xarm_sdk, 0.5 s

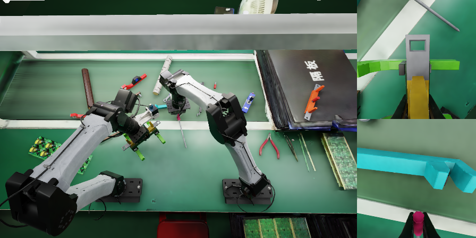R 334 22 31, -15 4 -99, 24 -97 -7, 14. L 204 153 120, 2 -33 -94, -75 -63 21, 26. Camera 3 5 773, 38 2 -92, 1 -100 -2
right.set_servo_cartesian([334.3, 22.3, 30.6, -175.7, 7.7, 14.7])
right.set_gripper_position(121)
left.set_servo_cartesian([203.8, 153.0, 120.1, 167.6, -15.0, -46.6])
left.set_gripper_position(232)

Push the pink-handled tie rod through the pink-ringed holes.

right.set_servo_cartesian([391.1, 35.5, 77.5, -156.5, 2.0, -0.8])
right.set_gripper_position(0)
left.set_servo_cartesian([203.8, 153.0, 120.2, 167.7, -15.1, -46.6])
left.set_gripper_position(0)
